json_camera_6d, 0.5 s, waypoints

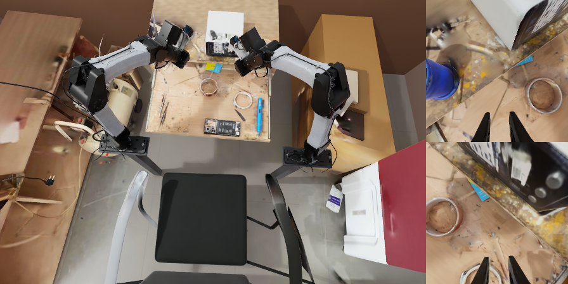R 115 -325 1004, -31 -10 95, 79 -58 20, 23. L -117 -360 978, 35 -22 91, 78 60 -16, 23. Camera 985, 1 -30 -95
{"right": {"position": [0.115, -0.325, 1.004], "rotation": [-0.528, -0.809, -0.258, 0.791, -0.579, 0.197], "gripper": 0.023}, "left": {"position": [-0.117, -0.360, 0.978], "rotation": [0.512, -0.769, -0.383, 0.784, 0.600, -0.157], "gripper": 0.023}}

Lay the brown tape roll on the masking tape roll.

{"right": {"position": [0.025, -0.290, 1.050], "rotation": [-0.614, -0.729, -0.304, 0.696, -0.681, 0.227], "gripper": 0.023}, "left": {"position": [-0.256, -0.400, 0.900], "rotation": [0.355, -0.882, -0.310, 0.911, 0.400, -0.096], "gripper": 0.024}}
